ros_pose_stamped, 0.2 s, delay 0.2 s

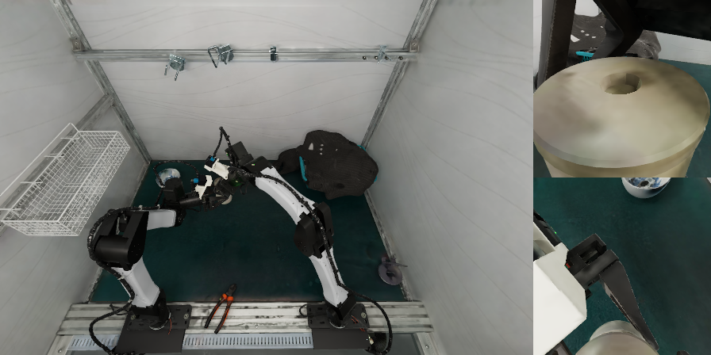R 402 114 224, 26 66 -71, 93 -36 1, 67. L 401 110 176, 35 -93 -10, -94 -35 1, 56. Camera -129 -54 883, 65 -1 -76, -1 -100 0
right_pose: {position: {x: 0.4015, y: 0.1142, z: 0.2239}, orientation: {x: -0.762, y: -0.524, z: -0.316, w: 0.214}}
right_gripper: {position: 0.0666}
left_pose: {position: {x: 0.4012, y: 0.1100, z: 0.1757}, orientation: {x: 0.609, y: -0.420, z: 0.551, w: 0.386}}
left_gripper: {position: 0.0565}

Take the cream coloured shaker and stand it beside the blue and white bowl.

right_pose: {position: {x: 0.3981, y: 0.1038, z: 0.2351}, orientation: {x: -0.762, y: -0.525, z: -0.315, w: 0.211}}
right_gripper: {position: 0.0676}
left_pose: {position: {x: 0.4003, y: 0.1100, z: 0.1742}, orientation: {x: 0.610, y: -0.420, z: 0.549, w: 0.387}}
left_gripper: {position: 0.0163}
